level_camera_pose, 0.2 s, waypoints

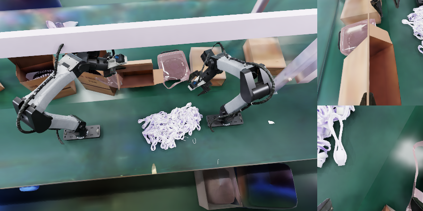R 196 966 515, -49 85 -19, -59 -16 79, 93. L -176 763 519, 74 62 27, 9 30 -95, 2. Camera 1048, -1 92 39, 100 1 0
R549742379451585481441484579093 L456691380574562527509530405002

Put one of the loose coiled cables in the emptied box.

R552743369455582466440501580093 L456691380574562527509530405000
